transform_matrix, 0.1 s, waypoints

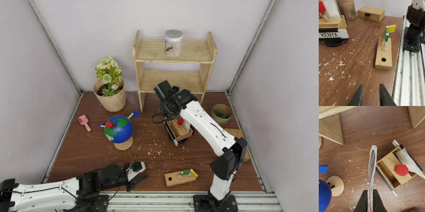R 357 -86 251, 50 4 -87, -22 -96 -17, 6. L 101 26 120, 31 -85 -43, -94 -34 -1, 25. Camera -125 -42 883, 64 0 -77, 0 -100 0
right matrix: 0.839 -0.222 0.496 0.357 -0.277 -0.960 0.041 -0.086 0.467 -0.172 -0.867 0.251; gripper: 0.006
left matrix: 0.142 -0.940 0.310 0.101 -0.410 -0.341 -0.846 0.026 0.901 -0.007 -0.434 0.120; gripper: 0.025

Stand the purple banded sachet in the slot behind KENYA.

right matrix: 0.925 0.139 0.353 0.337 0.104 -0.988 0.115 -0.106 0.365 -0.070 -0.928 0.251; gripper: 0.003
left matrix: 0.146 -0.939 0.310 0.102 -0.411 -0.343 -0.845 0.027 0.900 -0.005 -0.436 0.121; gripper: 0.026
